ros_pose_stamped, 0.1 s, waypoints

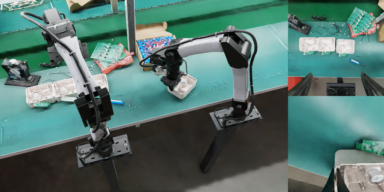R 207 -58 47, -7 -4 -100, 54 -84 0, 3. L 273 353 301, 44 0 -90, -1 -100 -1, 92. Camera -443 269 1004, 55 -16 -82, -27 -96 0
right_pose: {position: {x: 0.2073, y: -0.0578, z: 0.0468}, orientation: {x: 0.958, y: 0.283, z: -0.037, w: 0.009}}
right_gripper: {position: 0.0031}
left_pose: {position: {x: 0.2731, y: 0.3529, z: 0.3010}, orientation: {x: -0.974, y: 0.005, z: -0.226, w: 0.003}}
left_gripper: {position: 0.0918}

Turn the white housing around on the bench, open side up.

right_pose: {position: {x: 0.2080, y: -0.0521, z: 0.0529}, orientation: {x: 0.921, y: 0.390, z: -0.012, w: 0.007}}
right_gripper: {position: 0.0000}
left_pose: {position: {x: 0.2732, y: 0.3528, z: 0.3011}, orientation: {x: -0.974, y: 0.005, z: -0.226, w: 0.003}}
